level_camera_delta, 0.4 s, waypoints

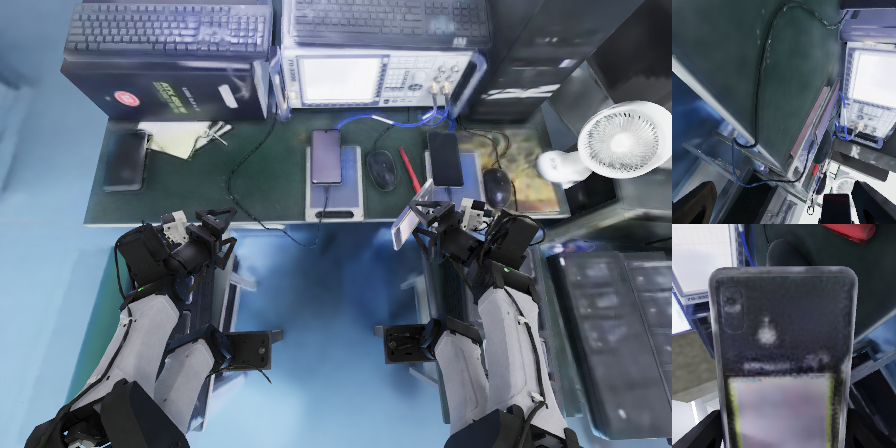R 185 606 206, -58 48 66, 23 87 -42, 80. L -224 651 198, 47 51 72, 22 -86 46, 91. Camera 997, 2 95 30, 100 -2 0

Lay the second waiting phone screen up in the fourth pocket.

R446467515522481513487 L560457517521522485501
